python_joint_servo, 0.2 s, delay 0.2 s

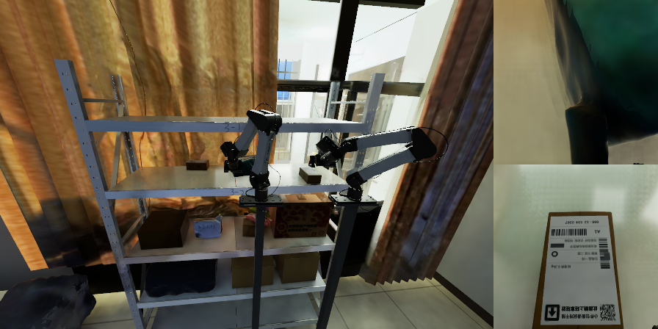R joints 59 41 23 -33 41 41, 199 -119 127, 81 6 -58, 6 -100 -3, 91. L joints 40 80 27 4 29 30, 291 371 56, 75 0 -66, 0 -100 -1, 64. Camera -731 337 449, 94 -4 -33, -4 -100 1
right.servo_j([1.026, 0.714, 0.408, -0.579, 0.724, 0.710])
right.gripper.move(0.091)
left.servo_j([0.703, 1.396, 0.463, 0.073, 0.497, 0.523])
left.gripper.move(0.064)

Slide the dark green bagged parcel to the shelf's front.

right.servo_j([1.030, 0.710, 0.402, -0.584, 0.726, 0.713])
right.gripper.move(0.092)
left.servo_j([0.702, 1.396, 0.465, 0.073, 0.494, 0.521])
left.gripper.move(0.062)
